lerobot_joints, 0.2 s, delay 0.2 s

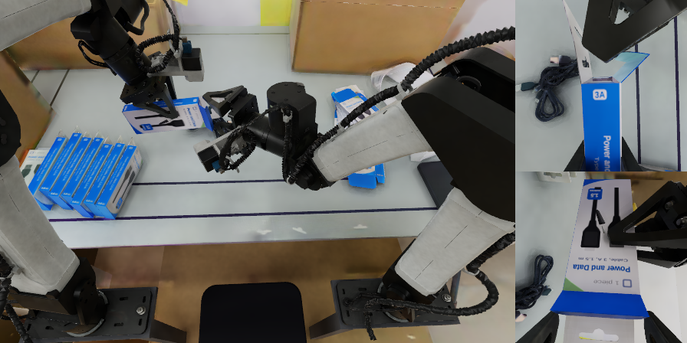R joints 39 99 36 53 -13 -95, 333 53 149, 61 78 -17, 7 16 98, 72. L joints -10 107 95 -76 25 80, 340 135 154, -4 -42 -91, -100 0 4, 22. Camera -75 -8 554, 55 -4 -83, -4 -100 2
{"right_j1.pos": 38.9, "right_j2.pos": 98.7, "right_j3.pos": 35.6, "right_j4.pos": 52.9, "right_j5.pos": -12.8, "right_j6.pos": -94.9, "right_grip.pos": 76, "left_j1.pos": -9.6, "left_j2.pos": 107.0, "left_j3.pos": 94.7, "left_j4.pos": -75.7, "left_j5.pos": 24.9, "left_j6.pos": 79.6, "left_grip.pos": 23}

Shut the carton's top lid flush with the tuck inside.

{"right_j1.pos": 40.2, "right_j2.pos": 98.5, "right_j3.pos": 34.9, "right_j4.pos": 53.7, "right_j5.pos": -11.2, "right_j6.pos": -94.5, "right_grip.pos": 76, "left_j1.pos": -9.6, "left_j2.pos": 107.0, "left_j3.pos": 94.7, "left_j4.pos": -75.7, "left_j5.pos": 24.9, "left_j6.pos": 79.6, "left_grip.pos": 21}
